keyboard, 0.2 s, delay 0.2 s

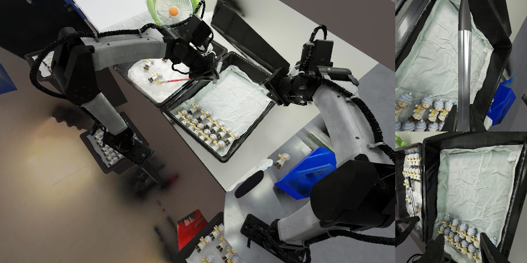R 235 512 408, -31 78 54, 66 59 -47, 43. L 66 540 485, 62 77 12, 78 -61 -14, 15. Camera 715, 0 90 43, 100 0 0

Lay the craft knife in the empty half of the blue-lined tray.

R> a8 f9 w9 k1 q1 j1 x1 L> d9 f8 s3 k1 e2 x6
